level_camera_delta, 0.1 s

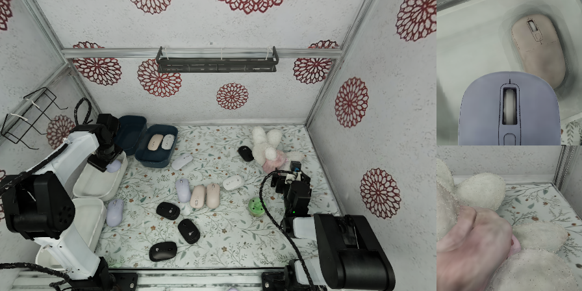R 281 673 422, 18 24 95, 98 -7 -16, 91. L -449 648 455, -41 89 20, 40 -2 92, 58. Camera 796, 0 77 64, 100 0 0

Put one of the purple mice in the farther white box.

R500500500 L463503503499464504486
